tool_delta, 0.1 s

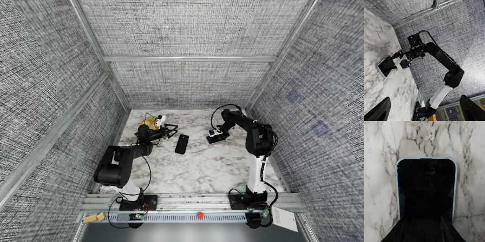R 274 770 475, -28 96 -7, -29 -1 96, 47. L -38 575 411, 95 -5 30, 5 -95 -32, 93. Camera 795, 0 77 64, 100 0 0

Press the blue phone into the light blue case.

R504508469491497496499 L500500500500500500501
